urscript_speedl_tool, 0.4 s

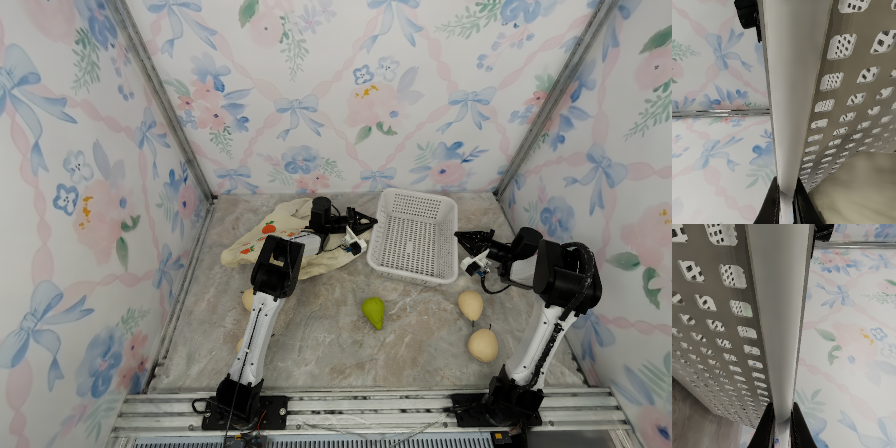R 383 760 576, -85 4 53, -4 -100 1, 10. L 118 760 633, 99 3 10, -3 100 1, 9. Camera 865, -1 77 64, 100 1 0

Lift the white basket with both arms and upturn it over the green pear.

speedl(in_tool([-0.003, 0.076, -0.012, -0.01, -0.03, 0.01]), a=5) # right
rq_move(245) # right
speedl(in_tool([0.001, -0.078, -0.007, 0.00, 0.01, -0.01]), a=5) # left
rq_move(246) # left
